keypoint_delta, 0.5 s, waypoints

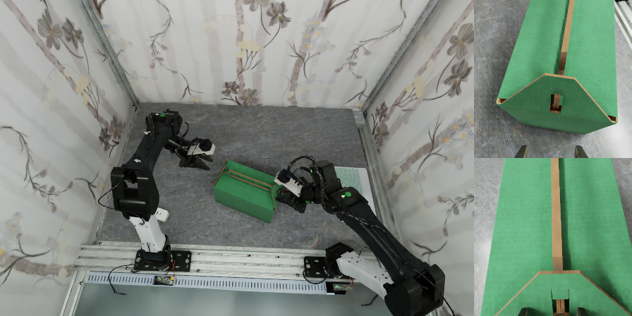R 151 803 320, -69 67 26, 40 6 91, 32. L -105 783 431, 75 63 -20, -26 0 -97, 32. Camera 974, 0 86 50, 100 0 0

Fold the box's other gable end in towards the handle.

R496494505493492504496488513 L500500500499500496501500504
